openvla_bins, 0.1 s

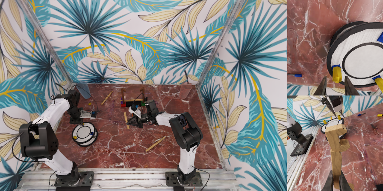R -98 177 870, -95 29 12, -4 -50 86, 11. L -404 171 871, -3 62 78, 15 78 -61, 29. Camera 911, 2 -63 -78

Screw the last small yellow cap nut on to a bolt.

128 128 128 128 128 128 0 123 120 134 135 131 116 106
